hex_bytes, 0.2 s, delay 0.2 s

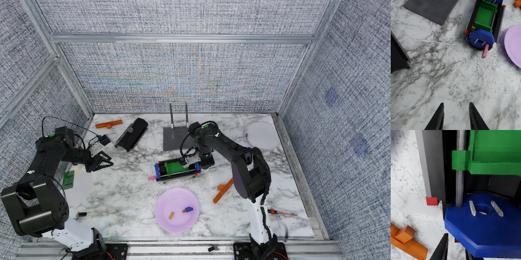R 46 823 476, 1 100 -1, -23 1 97, 22. L -362 726 439, 59 76 28, 52 -10 -85, 30. Camera 887, 0 76 65, 100 -1 0

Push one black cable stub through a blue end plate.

75475E6CA80DA78901C507C06A58039AC77055DB00
